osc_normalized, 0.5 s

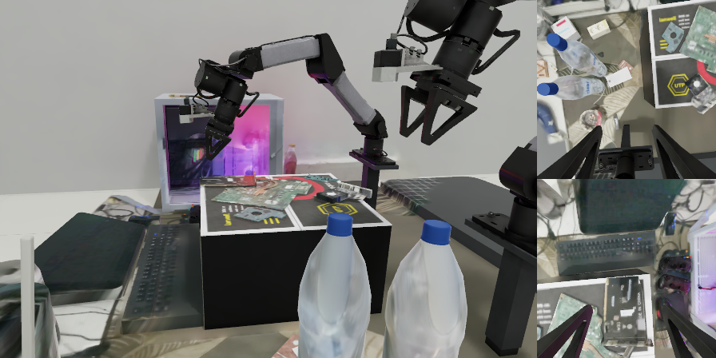R 535 -155 299, 38 -3 -92, -8 -100 0, 91. L 217 281 417, 39 -3 -92, -9 -100 -1, 68. Camera 543 806 507, -16 -94 -29, -99 16 1

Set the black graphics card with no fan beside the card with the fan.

[0.002, -0.003, 0.004, 0.001, -0.003, -0.003, -0.99, -0.010, 0.295, 0.094, -0.017, -0.004, 0.113, -0.50]
